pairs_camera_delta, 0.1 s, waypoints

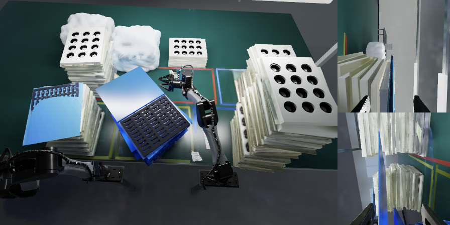R -53 -202 1140, -98 -14 17, 8 50 86, 59. L -711 182 779, -37 -82 43, 1 -46 -89, 54. Camera 1142, 2 -48 -88

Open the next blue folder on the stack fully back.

R: position x=+6 y=-18 z=-24 rotation rx=+5.5 ry=-0.5 rz=+0.8 grip=-1 | L: position x=+0 y=+0 z=+0 rotation rx=+0.0 ry=+0.1 rz=-0.2 grip=-1
